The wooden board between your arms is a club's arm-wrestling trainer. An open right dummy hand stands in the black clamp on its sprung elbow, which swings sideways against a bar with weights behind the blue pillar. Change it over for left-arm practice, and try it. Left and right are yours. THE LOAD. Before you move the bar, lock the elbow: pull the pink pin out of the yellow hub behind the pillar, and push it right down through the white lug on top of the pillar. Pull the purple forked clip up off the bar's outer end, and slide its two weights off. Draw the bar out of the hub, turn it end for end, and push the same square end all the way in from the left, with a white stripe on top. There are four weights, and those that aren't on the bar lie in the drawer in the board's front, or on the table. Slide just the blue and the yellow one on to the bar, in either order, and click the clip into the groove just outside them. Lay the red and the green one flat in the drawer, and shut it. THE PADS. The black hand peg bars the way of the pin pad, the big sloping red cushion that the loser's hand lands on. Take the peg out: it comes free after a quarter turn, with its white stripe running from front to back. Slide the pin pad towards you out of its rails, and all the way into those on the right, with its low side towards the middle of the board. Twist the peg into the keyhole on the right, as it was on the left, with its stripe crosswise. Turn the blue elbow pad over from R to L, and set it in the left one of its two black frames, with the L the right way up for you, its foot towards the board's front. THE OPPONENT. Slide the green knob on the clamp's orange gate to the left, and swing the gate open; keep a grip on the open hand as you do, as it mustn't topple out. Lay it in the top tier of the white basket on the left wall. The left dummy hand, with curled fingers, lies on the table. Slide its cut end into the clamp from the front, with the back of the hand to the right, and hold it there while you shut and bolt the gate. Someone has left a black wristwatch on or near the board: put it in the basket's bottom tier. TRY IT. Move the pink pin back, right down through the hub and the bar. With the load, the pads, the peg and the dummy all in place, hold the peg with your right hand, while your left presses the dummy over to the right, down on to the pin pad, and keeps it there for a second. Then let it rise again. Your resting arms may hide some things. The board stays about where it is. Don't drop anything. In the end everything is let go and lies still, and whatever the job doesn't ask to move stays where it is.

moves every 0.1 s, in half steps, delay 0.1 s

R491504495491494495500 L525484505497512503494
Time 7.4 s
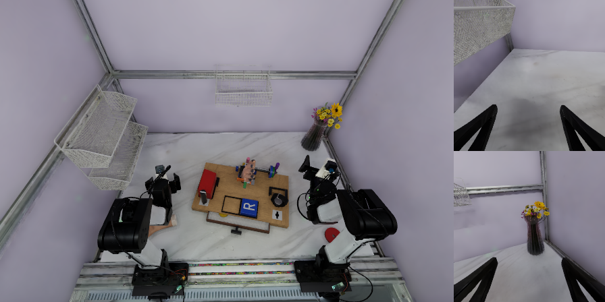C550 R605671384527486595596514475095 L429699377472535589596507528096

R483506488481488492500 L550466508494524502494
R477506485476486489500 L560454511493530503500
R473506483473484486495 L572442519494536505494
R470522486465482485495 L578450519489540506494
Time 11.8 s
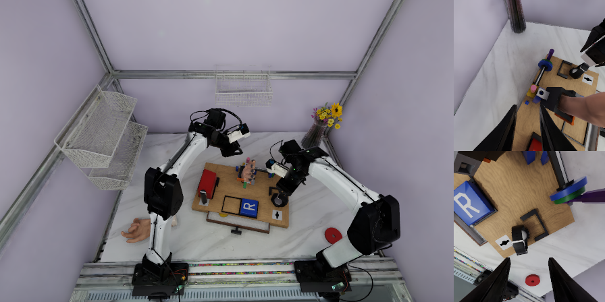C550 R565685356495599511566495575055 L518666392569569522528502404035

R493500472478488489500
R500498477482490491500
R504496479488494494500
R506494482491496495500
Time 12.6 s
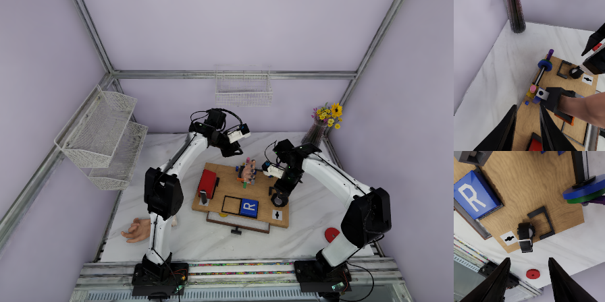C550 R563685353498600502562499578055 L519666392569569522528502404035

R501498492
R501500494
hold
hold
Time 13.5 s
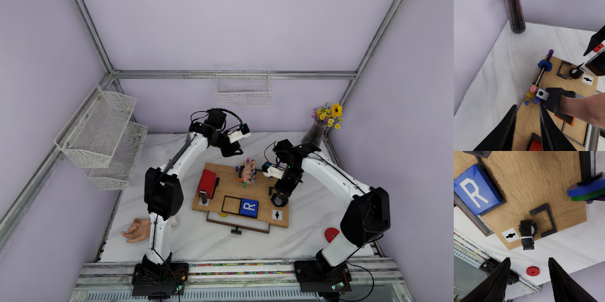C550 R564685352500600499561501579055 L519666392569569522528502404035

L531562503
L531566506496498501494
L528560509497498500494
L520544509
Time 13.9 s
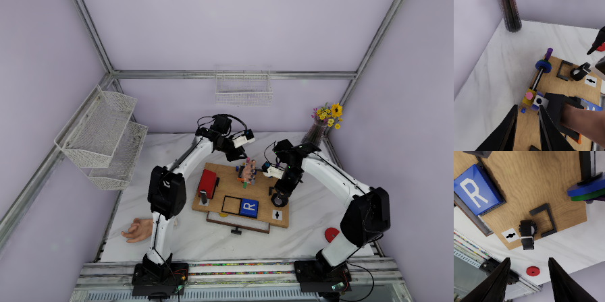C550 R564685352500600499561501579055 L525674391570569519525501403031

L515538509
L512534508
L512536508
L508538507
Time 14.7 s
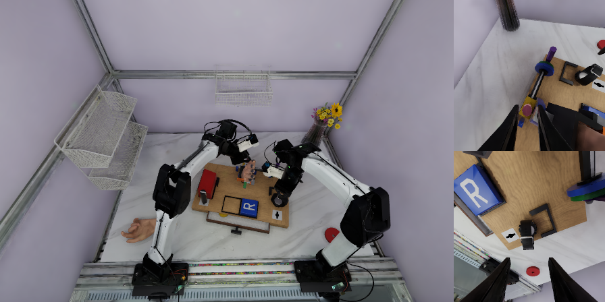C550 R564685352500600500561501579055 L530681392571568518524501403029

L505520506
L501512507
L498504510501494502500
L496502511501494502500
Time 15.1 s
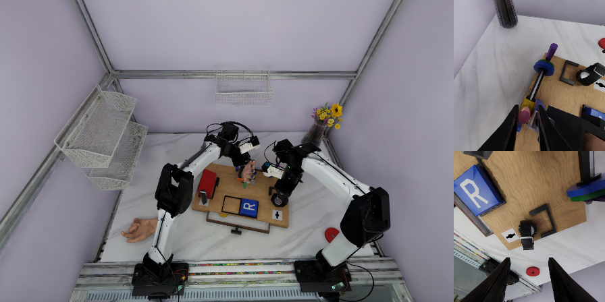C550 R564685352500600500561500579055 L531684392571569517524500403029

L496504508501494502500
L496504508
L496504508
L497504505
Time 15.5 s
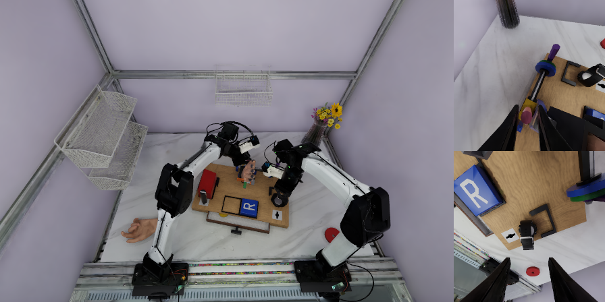C550 R564685352500600500561500579055 L531684393570569519525501403029

L497504503
L497504500
hold
L499504498
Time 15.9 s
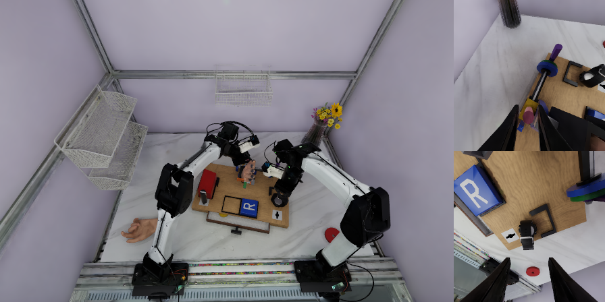C550 R564685352500600500561500579055 L531684393570569520526501403029

L499504498
L499504498
L499504498
L499504498
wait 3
L500500497500500500471
L500500497500500500471
L500500500500500500486
L499500498500500500486
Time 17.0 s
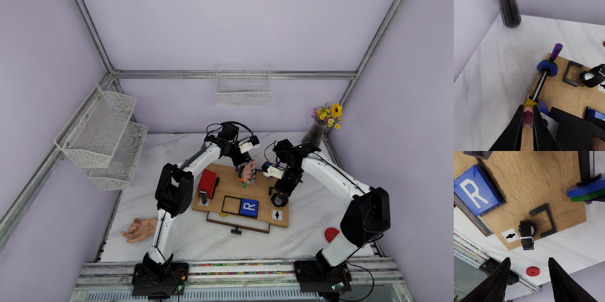C550 R564685352500600500561500579055 L531684393570569520526501403015

L499500498500500500486
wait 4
L499492498
L499484498
L499474498
L502466499
L500458500
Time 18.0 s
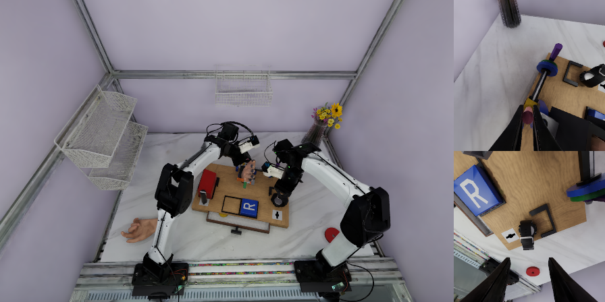C550 R564685352500600500561500579055 L531684393570569520526501403015

L500452500
L500452500
L502454499
L500440500
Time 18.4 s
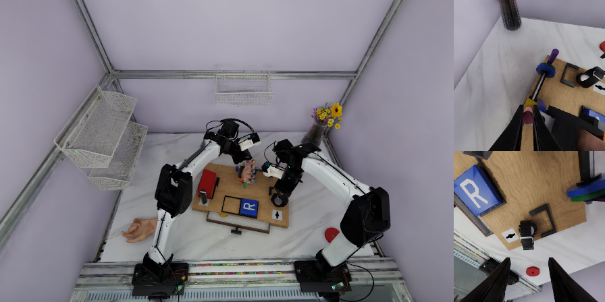C550 R564685352500600500561500579055 L531679393570569519526501403015

L500426500
L500414497
L498414491
L494448477
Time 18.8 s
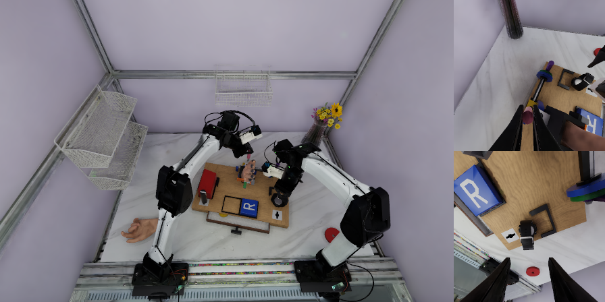C550 R564685352500600500561500579055 L531667394571567521526503404015

L492480468493500503490
L493500462493500503490
L494484464
L498454468507500497490
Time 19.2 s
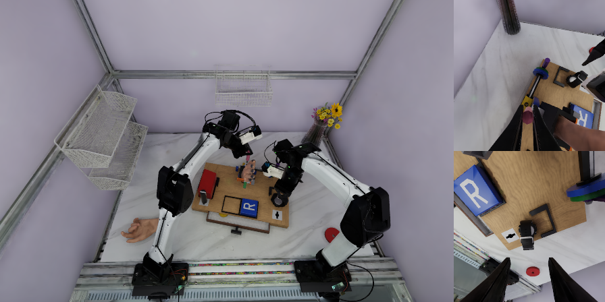C550 R564685352500600500561500579055 L530670391568571517526498404015

L499438473508500494490
L501448473506502495490
L504462473503502495490
L504472473
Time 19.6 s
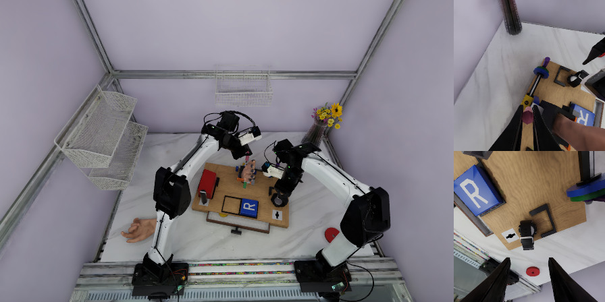C550 R564685352500600500561500579055 L529668390568570520528501404015

L504472473
L504468476
L504466476
L504466476
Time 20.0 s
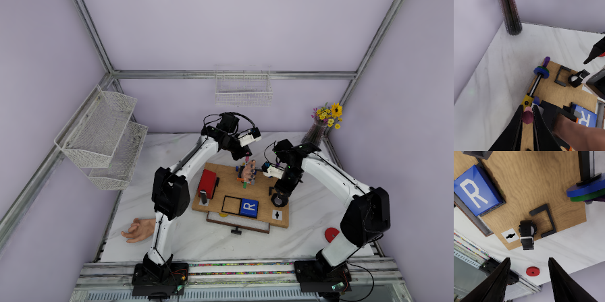C550 R564685352500600500561500579055 L529669390568570521528502404015

L504466476
L504466476
L504466476
L502468477
L504476479496504495490
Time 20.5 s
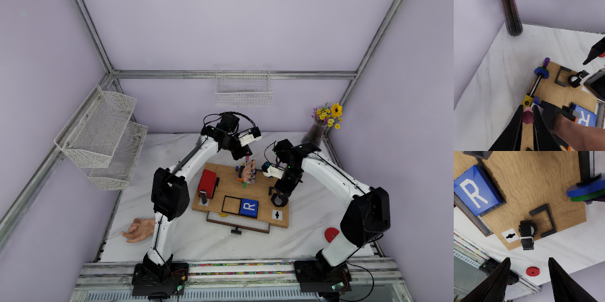C550 R564685352500600500561500579055 L530667389568569523528504404015

L503488485496504498490
L504498505
L499502521506498498490
L499502524507498499490
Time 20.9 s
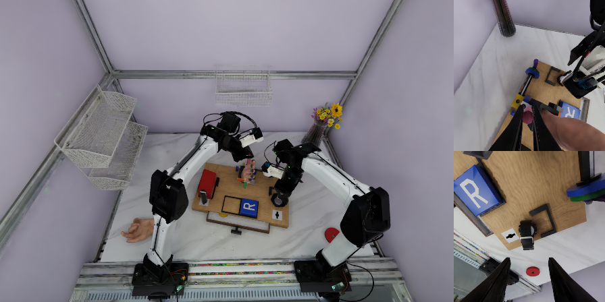C550 R564685352500600500561500579055 L530665384569570517525498403015

L500506523507498499490
L501506520507498499490
L500508518
L499510514
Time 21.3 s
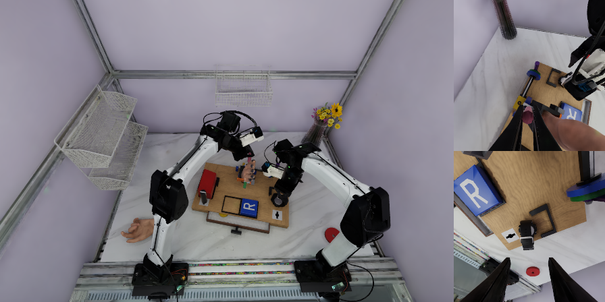C550 R564685352500600500561500579055 L531663385570569519525500403015

L498514510
L497516505
L497518503
L497516503
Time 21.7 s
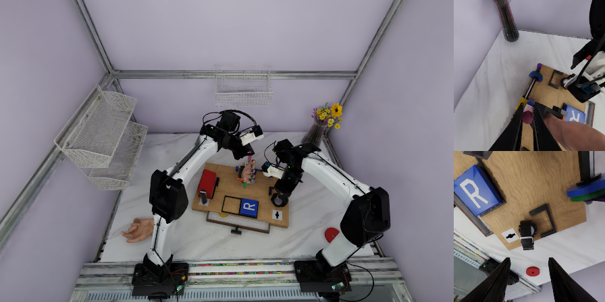C550 R564685352500600500561500579055 L531663386571567520526502403015

L497514500
L497510500
L497506497
hold
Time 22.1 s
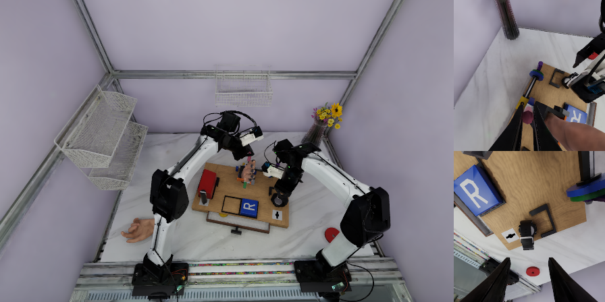C550 R564685352500600500561500579055 L531664386570569520526502404015

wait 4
L500498500
L498500501
L497502500
L496502501
L497506500
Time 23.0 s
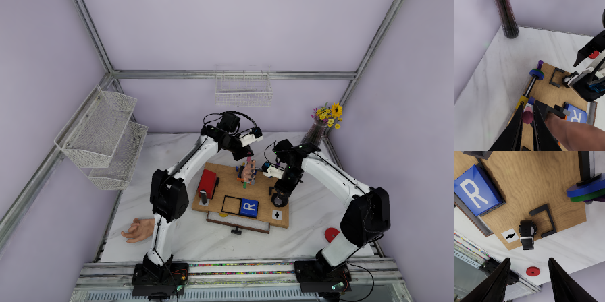C550 R564685352500600500561500579055 L530666386569569520526501404015

L498504501
L501506502
L501504502
L500504500
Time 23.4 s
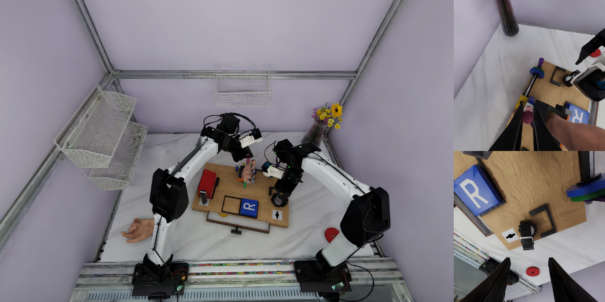C550 R564685352500600500561500579055 L530668387569570519526501404015

L500502500
L500496500
L500490500
L499486498
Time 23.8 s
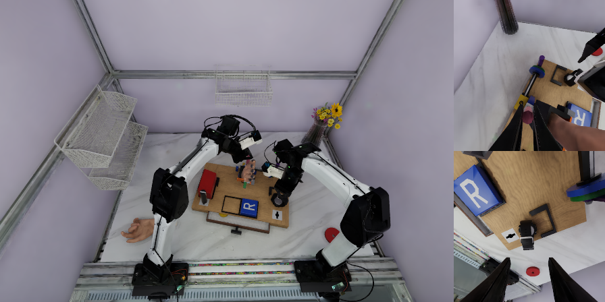C550 R564685352500600500561500579055 L530670387569570519526500404015

L499486498
L500486500
L499484498
L499484498
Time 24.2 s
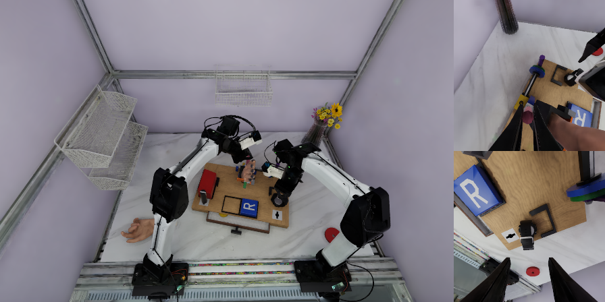C550 R564685352500600500561500579055 L530671387569570519526500404015

L499484498
L500486497
L500486497
L499488498
L500494500
hold
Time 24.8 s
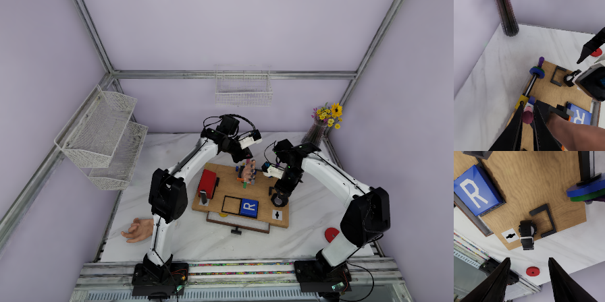C550 R564685352500600500561500579055 L530669386570569520526502404015

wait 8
L501510502
L501518502
L501526502
L500528500
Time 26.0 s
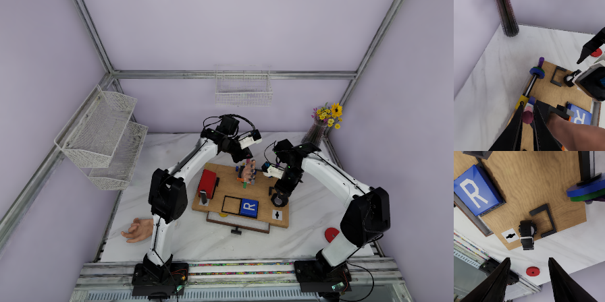C550 R564685352500600500561500579055 L530669387570569520526501404015

L500522500
L502518499
L502516499
L500514500
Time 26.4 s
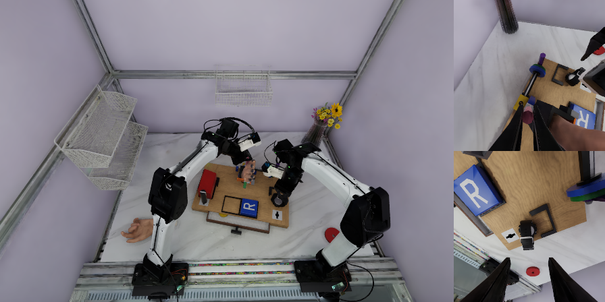C550 R564685352500600500561500579055 L530673387570569520526501404015

L502510499
L502510499
L502510499
L502510499
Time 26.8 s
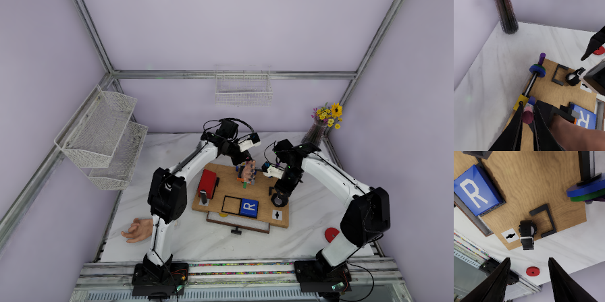C550 R564685352500600500561500579055 L530673387570568520526501403015

L502510499
L502510499
L502510499
L503510500
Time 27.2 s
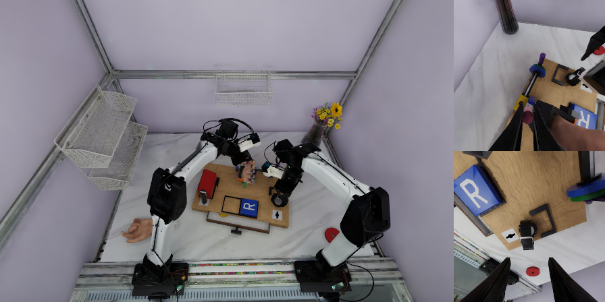C550 R564685352500600500561500579055 L530673386570568520526502403015

L501510502
L501510502
L500510503
L500510503
L500510503
R499518498500496500500 L500504503
R497536497500492500500 L500500503500498500490
R497550497501488502492 L500500503500498500514
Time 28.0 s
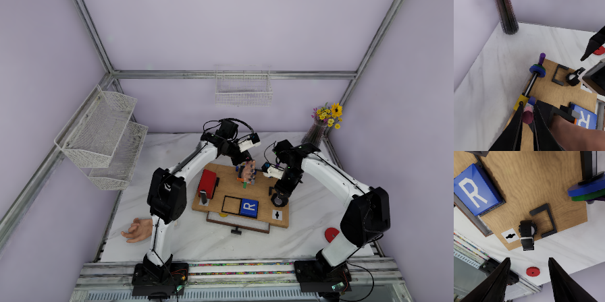C550 R564686352500600499561501579055 L530673386570568520526502403015

R494550502504484502492 L500500503500498500514
R490542510508486504494 L493478501500500500512
R489532514508490504500 L486460496
R490518516508494504500 L487454493
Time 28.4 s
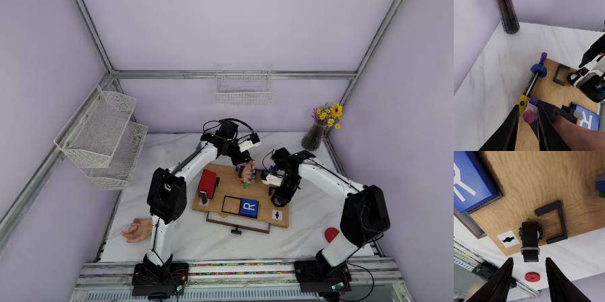C550 R565695349502600496557502582047 L530674387570568521527503404028

R493512513507496502500 L482448491
R495512509504496502500 L477452488
R495512507 L475450485
R497510505 L477446485
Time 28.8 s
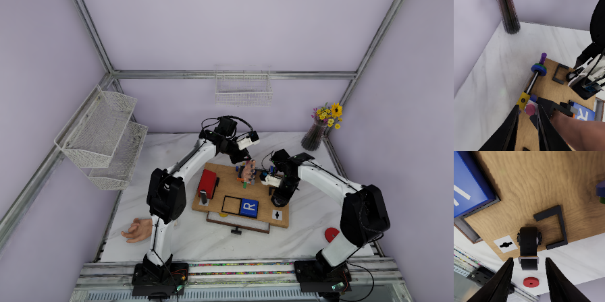C550 R564697351500600499556501583046 L528671387569569521527502404028

R497510505 L482440484
R498510504 L483436483503504495500
R498510504 L485432481505504493500
R498510504 L485428481505504493500
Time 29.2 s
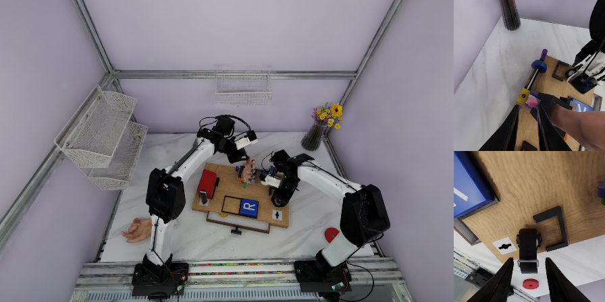C550 R564698351500600500556500583046 L525671387568571520528501404028

R498510504 L485426481507504492500
R497508503 L489430483507504492500
R497506503 L492436484505504491500
R497504503 L495440484505504491500
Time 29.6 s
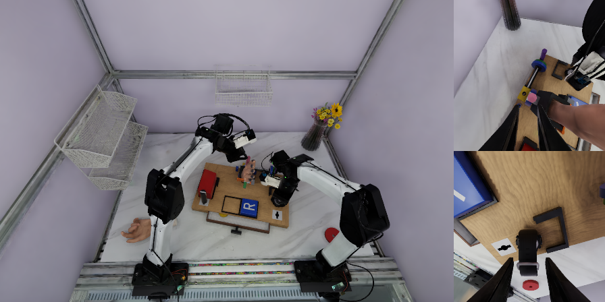C550 R564699351500600500556500583046 L524669386567571520528501404028

R498504501 L496442485505504491500
R498504501 L496442485505504491500
R498504501 L497446487507504492500
L500462490503502495500
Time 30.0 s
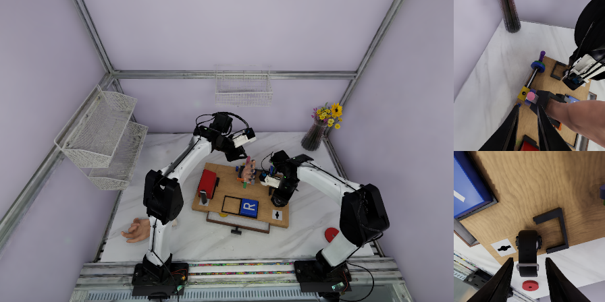C550 R564700351500600500555500583046 L523665386569570521527502404028

L501486494
L500508497
L500516500
L501516502
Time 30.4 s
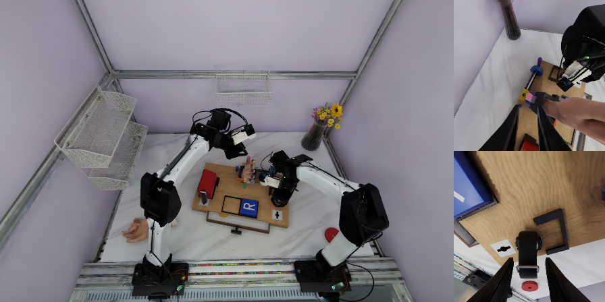C550 R563700351500600500555500584046 L523659384571568521526503404028

L501514502
L503514503
L501514502
L501514502
L501514502
L501512502
L501512502
L501512502
L501512504
L501508504
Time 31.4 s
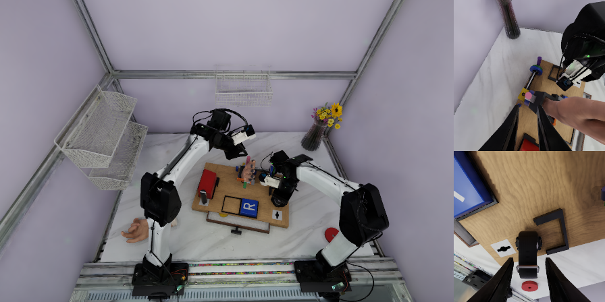C550 R563700351500600500555500584046 L523660384570568521526502404028

L500504503
hold
L501496502
L501494502
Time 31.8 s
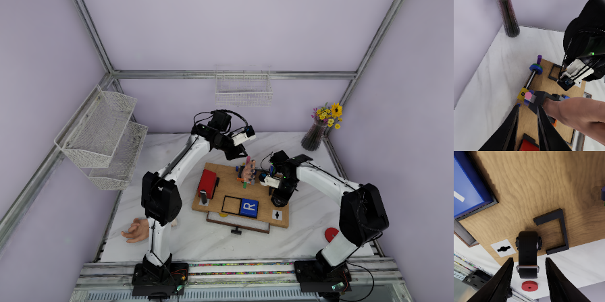C550 R563700351500600500555500584046 L523662384570569520526501404028

R500500500500500500495 L498494501
R500500500500500500495 L498494501
R500500500500500500490 L498494501
R500500500500500500490 L500496500
R500500500500500500490 L498496501
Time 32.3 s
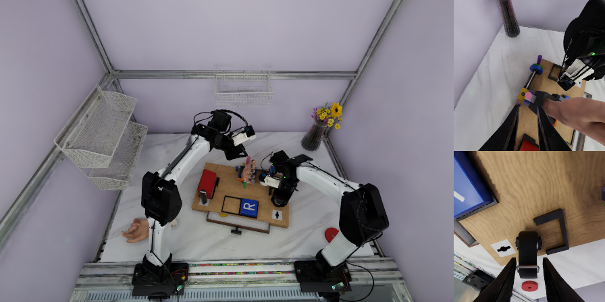C550 R563700351500600500555500584038 L523662384570569520526501404028

R500500500500500500490 L500494500
R501500502500500500490 L500496500
R500500500500500500490 L500496500
R500500500500500500495 L500496500
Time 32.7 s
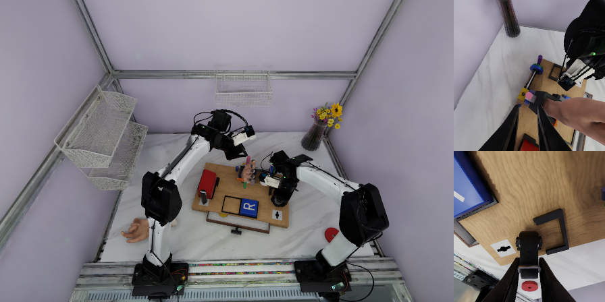C550 R563700351500600500555500584027 L523662385570569520526502404028

R500500500500500500495 L500496500
R500500500500500500495 L500496500
R500500500500500500505 L500496500
L500496500
L500496500
L500496500
L500496500
L500496500
L500496500
hold
L500496500
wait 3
R498472494500498500500
R494442487
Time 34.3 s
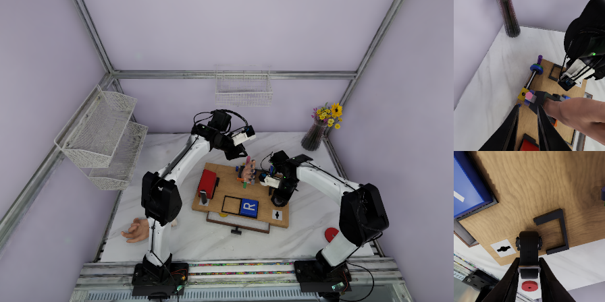C550 R563700351500600500555500584026 L523662385570569520527502404028

R483444460500492500500
R472452437504490502500
R471468420504490502500
R475480412501492502500
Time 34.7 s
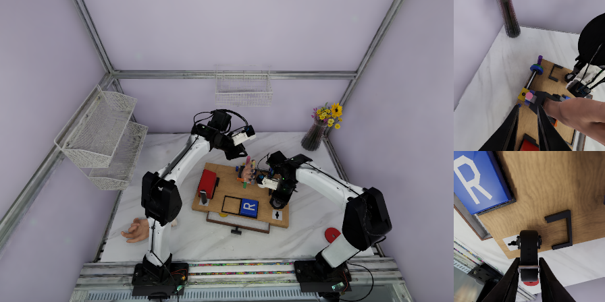C550 R560695345500600500549500587026 L523662385570569521527502404028

R475488415501494502500
R473492419501494502500
R468492423501494502500
R465490425504494502500
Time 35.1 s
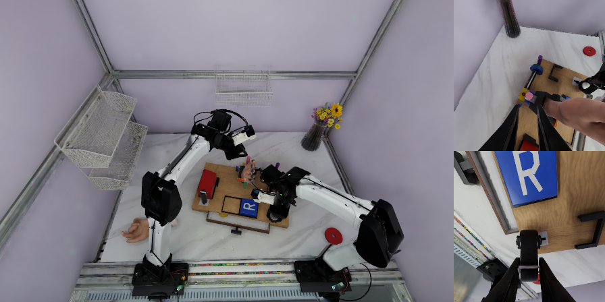C550 R554695331501600499540501592026 L523662385570569521527502404028

R462490425504492502500
R459492428503492503500
R455492431503492503500
R453494433503492503500
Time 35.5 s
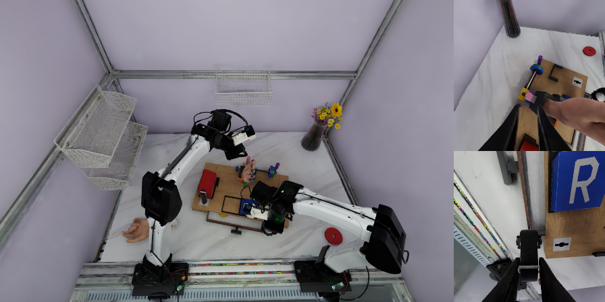C550 R547695318501600499530501595026 L523662385570569521527502404028

R468494457
R461496462503496503500
R451498462503492503500
R434498453503484503500
